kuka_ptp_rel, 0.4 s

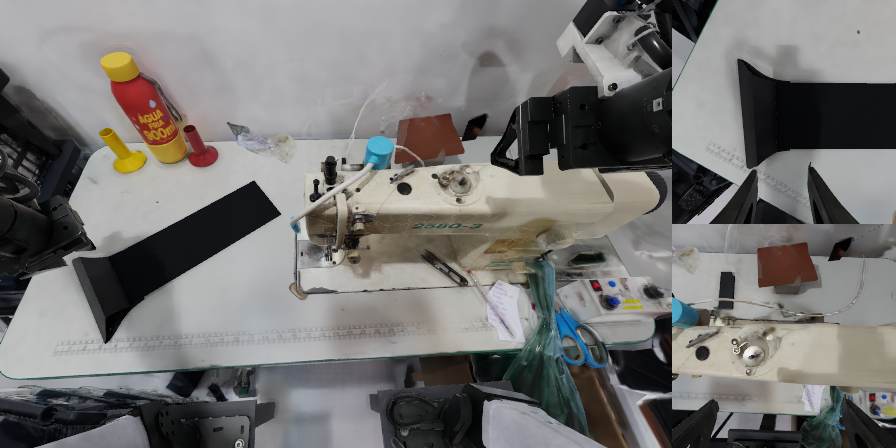R joints -13 76 100 -85 -6 -12, 270 -252 322, 49 1 -87, 2 -100 1, 92. L joints 29 85 69 -61 -1 -6, 263 362 140, 19 13 -97, 58 -81 0, 36. Camera 62 -6 552, 49 -6 -87, -6 -100 3

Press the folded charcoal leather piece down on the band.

L: PTP_REL {A1 5.80, A2 6.49, A3 -2.27, A4 4.54, A5 1.42, A6 4.78}
L: GRIP(0.0)
